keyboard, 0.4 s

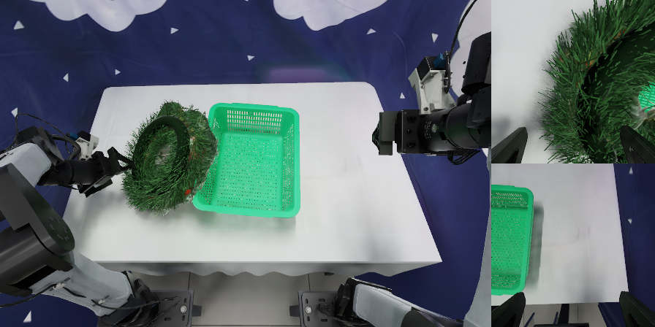R 283 397 275, 3 87 49, 100 -2 -2, 92. L -338 644 329, 41 82 41, 80 -54 28, 92. Camera 727, 0 87 49, 100 0 0

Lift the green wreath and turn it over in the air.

L> d5 f10 w5
